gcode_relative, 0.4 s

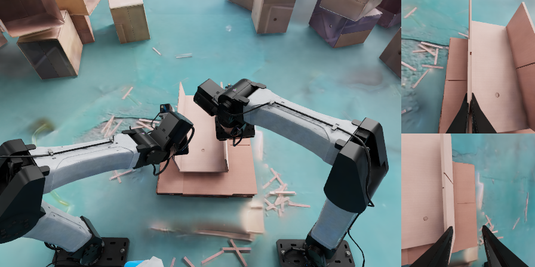R 306 -101 175, 41 -22 -88, -2 -97 23, 52. L 309 86 121, 66 -11 -74, 1 -99 16, 5. Camera -118 2 755, 58 1 -81, 1 -100 0

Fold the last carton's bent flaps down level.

T1 G91 G1 X-2.2 Y18.9 Z0.0 A-0.3 B0.5 C-1.0 S52.5
T2 G91 G1 X-35.2 Y-3.0 Z0.9 A0.0 B-0.5 C-1.0 S0.0
